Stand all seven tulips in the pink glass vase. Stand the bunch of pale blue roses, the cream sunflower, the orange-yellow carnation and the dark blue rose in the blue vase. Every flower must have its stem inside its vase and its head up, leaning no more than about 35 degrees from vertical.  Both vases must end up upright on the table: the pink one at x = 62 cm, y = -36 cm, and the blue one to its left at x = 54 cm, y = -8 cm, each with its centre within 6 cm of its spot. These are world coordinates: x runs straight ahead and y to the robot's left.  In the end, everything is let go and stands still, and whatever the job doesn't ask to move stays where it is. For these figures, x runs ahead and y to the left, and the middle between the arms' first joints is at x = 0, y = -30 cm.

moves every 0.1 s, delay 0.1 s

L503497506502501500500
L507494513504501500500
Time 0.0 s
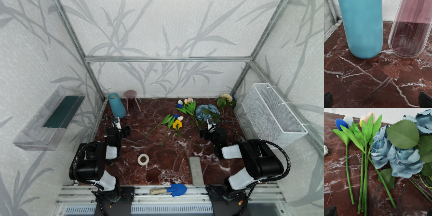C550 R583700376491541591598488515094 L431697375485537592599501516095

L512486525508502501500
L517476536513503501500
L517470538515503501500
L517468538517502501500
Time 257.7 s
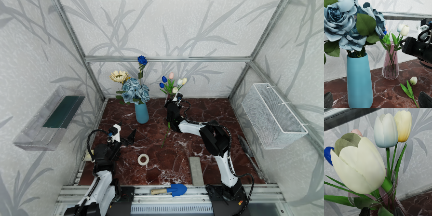C550 R525664415515503599592536485024 L457659352543489589590501456095

R508519487475507513500
R508514486476508514500
R508512484476508514500
R508514482476507513500
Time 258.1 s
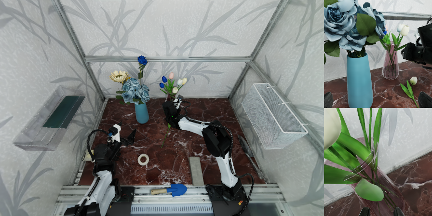C550 R526675412520530594588538470024 L457659352543489589590501456095

R507517481475507513500
R508522480474507512500
R509527481473507512500
R510537481471507510500
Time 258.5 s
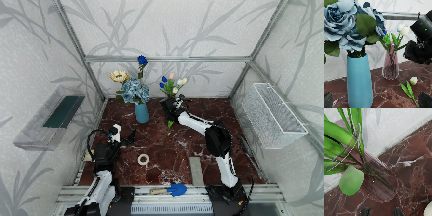C550 R525678408519551584581541458024 L457659352543489589590501456095

R511543479469507509500
R514542479469507509500
R515537479469508509500
R513533479470508510500
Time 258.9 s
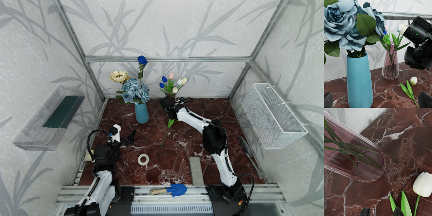C550 R525689404516573567575535444024 L457659352543489589590501456095

R511531478471507509500
R511529477473507508500
R511524479477506506500
R510518481480506505500
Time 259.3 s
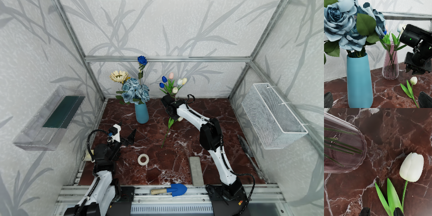C550 R526698400511588547570526433024 L457659352543489589590501456095

R510513484483505504500
R509510486486505504500
R510509487487505503500
R510508489488504502500
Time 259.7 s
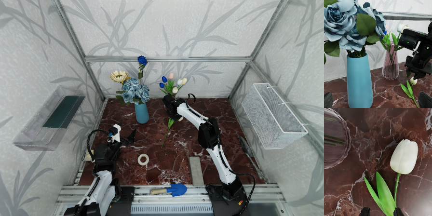C550 R526703397508594534567521429024 L457659352543489589590501456095

R509508491489504502500
R510508490489504502500
R511505491490504501500
R510502493493504500500
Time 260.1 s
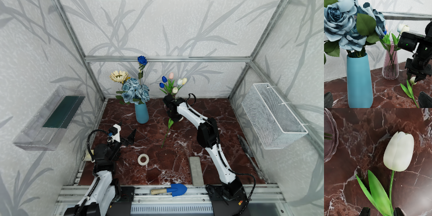C550 R526705396505596527566517426024 L457659352543489589590501456095

R510499494495504500500
R509499494495503499500
R510499495496503499500
R510498495496503499500
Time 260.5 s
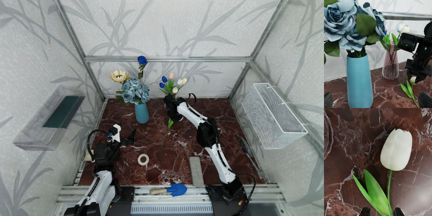C550 R527706395504597524565516426024 L457659352543489589590501456095

R509499496497503499500
R507499497498502499500
R503498499
R500498500
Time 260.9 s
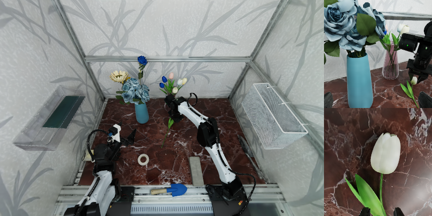C550 R529706394506598521563512423024 L457659352543489589590501456095

R499497501
hold
hold
hold
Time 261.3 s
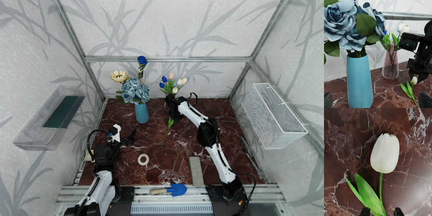C550 R529706394506598521563512423024 L457659352543489589590501456095

hold
R499503500
R498506500499500500500
R498512501498501499500
R498518501
R499523499497501499500
R500523498497501498500
R499519499
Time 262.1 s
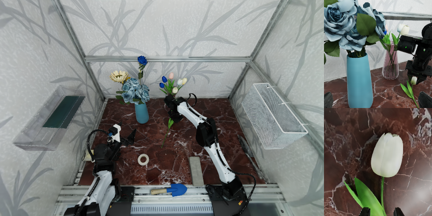C550 R529709395507598520562511423024 L457659352543489589590501456095

R499519499
R499516501
R499512502
R500515501
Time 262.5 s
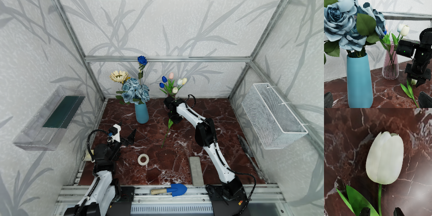C550 R529712395508598518562510422024 L457659352543489589590501456095

R500517500
R500517500499499500500
R500516500
R500516499
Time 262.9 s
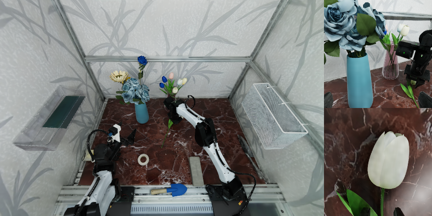C550 R528714396507598519562511422024 L457659352543489589590501456095

R501513499
R501511499
R501511498498499499495
R502510498498499499495
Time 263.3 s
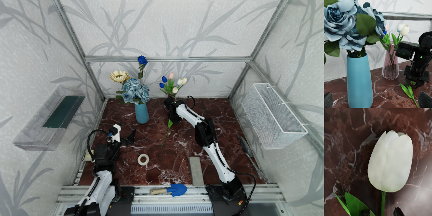C550 R528715396507598519562511422023 L457659352543489589590501456095

R502510498498499499494
R501508498499499499494
R501505499499499499494
R501503500500500500494
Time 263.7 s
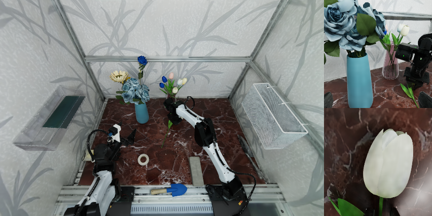C550 R528717395507598518562510422014 L457659352543489589590501456095

R500501501500500500495
R500501501500500500495
R500500500500500500495
R500500500500500500495
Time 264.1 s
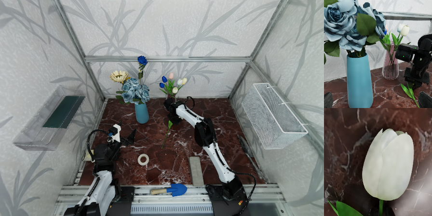C550 R528718395507598518563509423006 L457659352543489589590501456095

hold
hold
hold
R500500500500500500507
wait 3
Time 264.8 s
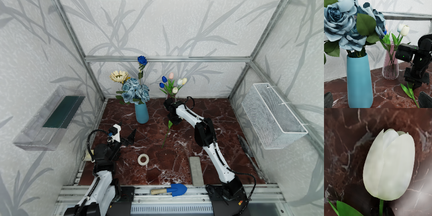C550 R528718395507598518563510423005 L457659352543489589590501456095

R500495500
R500490499
R500474498504500500500
R500458497508499499500
R500439494514499497500
R499418496521499495500
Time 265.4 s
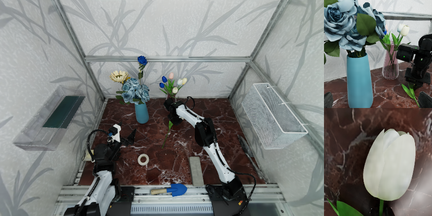C550 R530717394509598517563508423005 L457659352543489589590501456095

R495425501521499497500
R492421503525498496500
R497423502526499494500
R500419501528499492500
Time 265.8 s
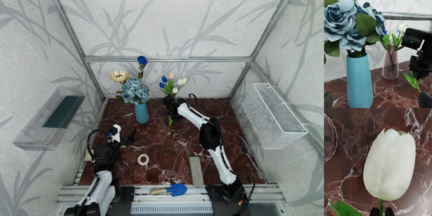C550 R529699392512594533566517427005 L457659352543489589590501456095

R499409502530499492500
R499424504525499495500
R500423505525499495500
R501421506527499494500
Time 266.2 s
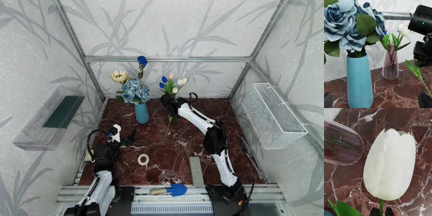C550 R528682392517584552569527433005 L457659352543489589590501456095

R499411506530498493500
R498422504525498496500
R498415504527498497500
R497409507529499497500
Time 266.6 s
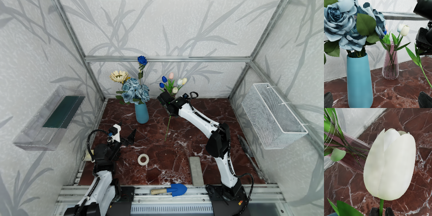C550 R527668393521572566573533441005 L457659352543489589590501456095

R498422506525500498500
R495412505527499498500
R499428501521500500500
R498418502525499499500
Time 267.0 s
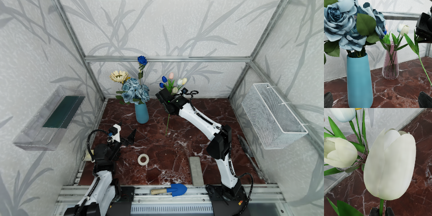C550 R525655396522559578577539449005 L457659352543489589590501456095

R497409503528499498500
R498418501525499500500
R497411501528499500500
R501425498522500502500
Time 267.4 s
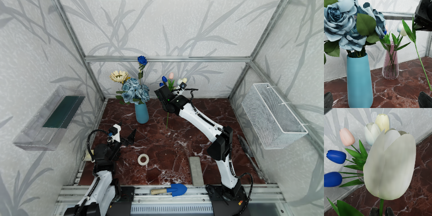C550 R523643399522544587580542458005 L457659352543489589590501456095

R499418499525500501500
R498415500527500499500
R498424497524500500500
R498419497526500500500
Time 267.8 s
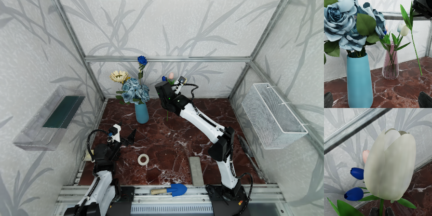C550 R520630402521528594583545467005 L457659352543489589590501456095

R500419497528499499500
R499414498531499497500
R502426494525499500500
R504424493527499500500
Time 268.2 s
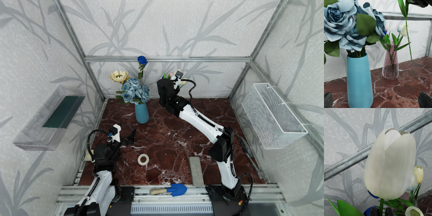C550 R517616406520505598588544480005 L457659352543489589590501456095

R505428495528499498500
R505431498530499495500
R504434499531498494500
R504446502530497491500
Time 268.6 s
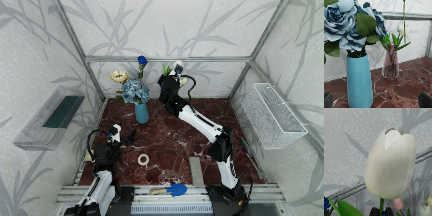C550 R517603407519486597590543489005 L457659352543489589590501456095

R504455503529497489500
R504459501529496488500
R504462498528496488500
R503467494524496490500
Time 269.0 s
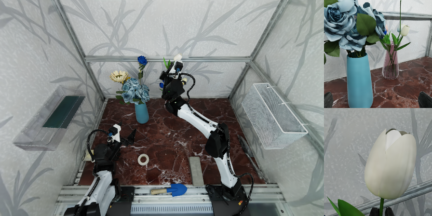C550 R519595412513460591595532500005 L457659352543489589590501456095

R501471492520496492500
R499476489515496495500
R498480488511496497500
R498484489508497499500
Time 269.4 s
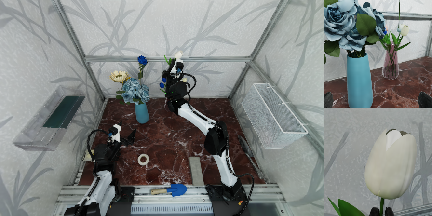C550 R519591413509449586596526505005 L457659352543489589590501456095

R498486491506497500500
R500486491505498500500
R500487492505498500500
R500489493504498501500
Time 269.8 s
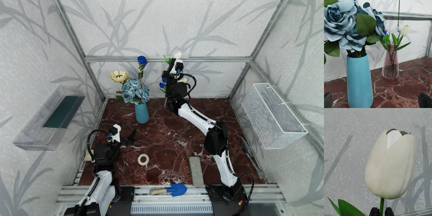C550 R519590412507446584597524507005 L457659352543489589590501456095

R501490494503499501500
R501493495
R502494496
R502495497
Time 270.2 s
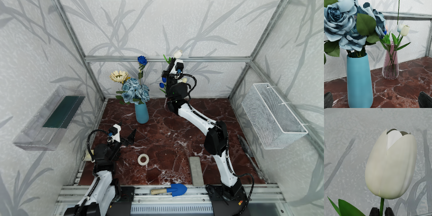C550 R519589411507444583597524509005 L457659352543489589590501456095

R502495498
R502495498
R502495498
R502496498
R502496498
R502496498
R502496498
R502496498
R502496498
R502496498
R502497499
hold
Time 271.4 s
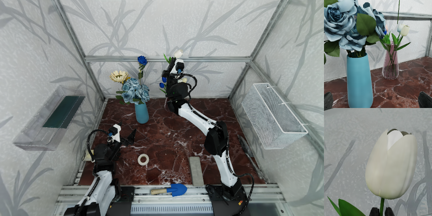C550 R519588411507444582596525509005 L457659352543489589590501456095

hold
hold
hold
R499499503499500500500
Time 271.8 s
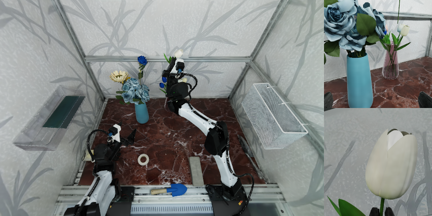C550 R519588411507444583597525509005 L457659352543489589590501456095

R497498506497500501500
R494496512495501502500
R490499520492501503500
R485514529489501501500
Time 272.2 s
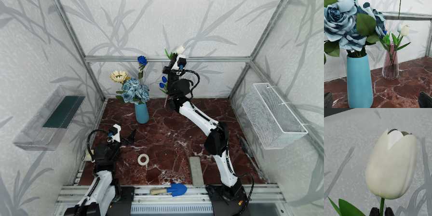C550 R521579409509443581596528508005 L457659352543489589590501456095

R478534537484500498500
R476548538483500495500
R477551533485500494500
R482549527488500495500
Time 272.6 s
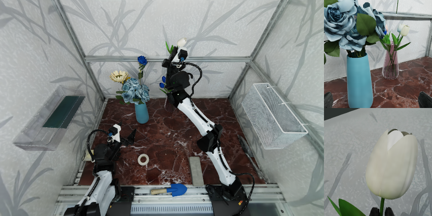C550 R520576413512447584595532506005 L457659352543489589590501456095

R486542520492500497500
R488539517494500498500
R492530511497500500500
R498518504
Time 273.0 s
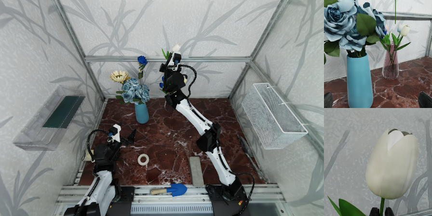C550 R516587418509455589596526503005 L457659352543489589590501456095

R501512500502500503500
R502508498502500504500
R504504496503500504500
R504503496503500504500
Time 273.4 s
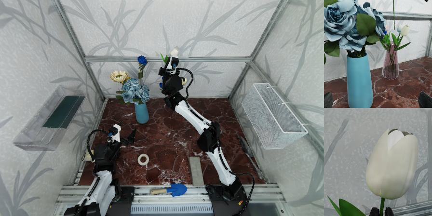C550 R515593420509456589597525502005 L457659352543489589590501456095

R503504496503499504500
R502506497503499504500
R502508498502499503500
R501508498502499503500
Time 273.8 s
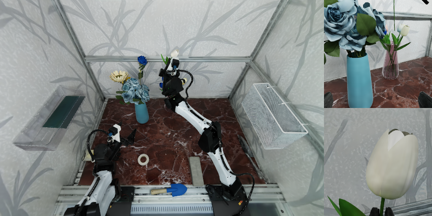C550 R515595419509456589597526503005 L457659352543489589590501456095

R501508498502499503500
R502507498502499504500
R502507498502500504500
R502508497502500503500
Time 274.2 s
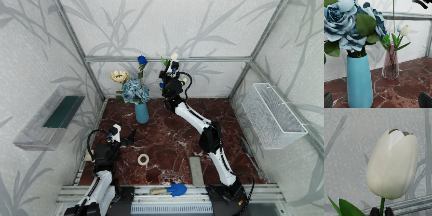C550 R515598419509456589597526503005 L457659352543489589590501456095

R502508497502500503500
R501510498502499503500
R501509498502499503500
R501509498502499503500
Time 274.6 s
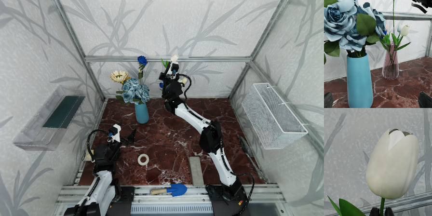C550 R515601419509456589597526503005 L457659352543489589590501456095

R502507497502500503500
R502507497503500503500
R502507497503499503500
R502508497502499503500
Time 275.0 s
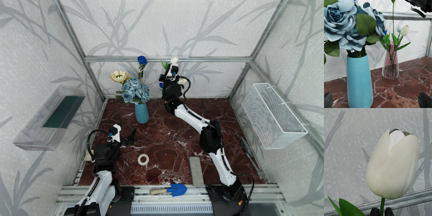C550 R515604419510456589597526503005 L457659352543489589590501456095

R501509497502499503500
R500516499501501503500
R499522501500502502500
R497535505498503501500
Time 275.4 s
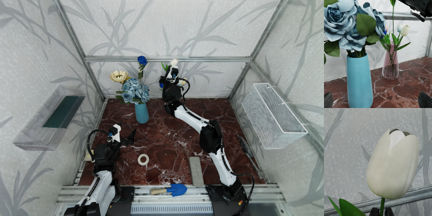C550 R516606419510455589596527502005 L457659352543489589590501456095

R494549509496505500500
R492555511495505499500
R489567514493505497500
R487575515492506496500
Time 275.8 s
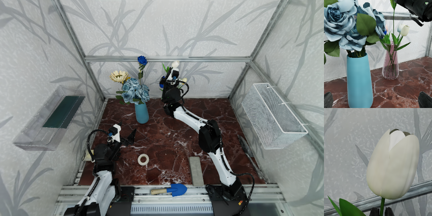C550 R517611420515456588596529498005 L457659352543489589590501456095

R487575514492506496500
R489575513493506496500
R493572512494505496500
R496567510495505497500
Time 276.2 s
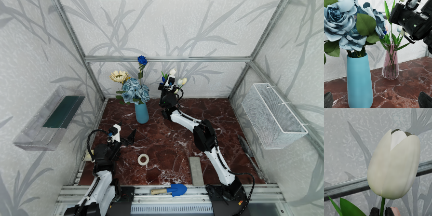C550 R515626424519460590596526491005 L457659352543489589590501456095

R499563510495505497500
R501559510495504497500
R501556510496503498500
R502552509496502498500
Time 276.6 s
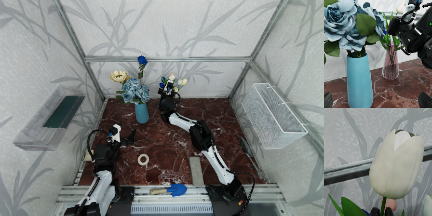C550 R515637425522462590596524487005 L457659352543489589590501456095

R501548508497502498500
R501544508497502498500
R501543508497502498500
R500541507496501498500
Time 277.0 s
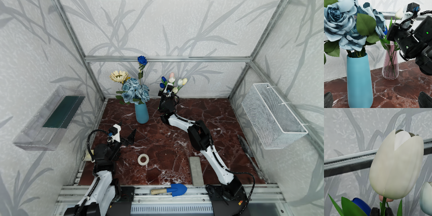C550 R516642426522463590596523485005 L457659352543489589590501456095

R501537506497501499500
R501536506
R501538507497501499500
R501538507497501499514
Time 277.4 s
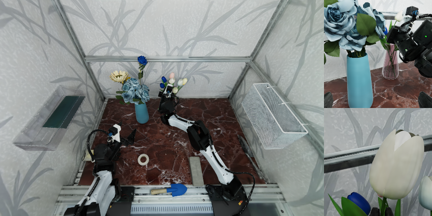C550 R516645427523463590596522485005 L457659352543489589590501456095

R500535506497501499514
R500530505498501499509
R500527504
R500526504
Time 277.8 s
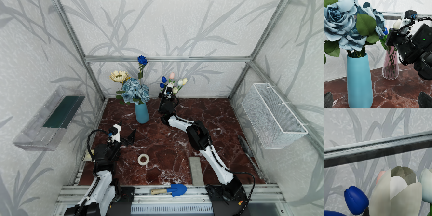C550 R516647427523464590596521484018 L457659352543489589590501456095

R500526504
R500523504
R501514502
R502502500
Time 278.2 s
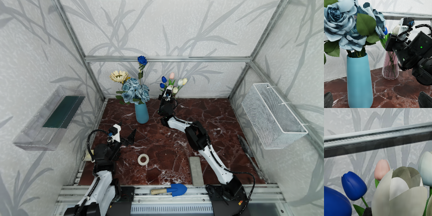C550 R516655428523466591597519483018 L457659352543489589590501456095

R502495499
R501496499
R501497500
R500497500
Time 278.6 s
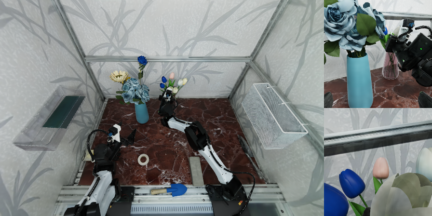C550 R516655428524465591596520483018 L457659352543489589590501456095

R500497500
R500497500
R500497500
R500497500
R500498500
R500498500
R500498500
R500498500
R500498500
R498497494
R497497489
R494496476
R493493465
R490485454501499501500
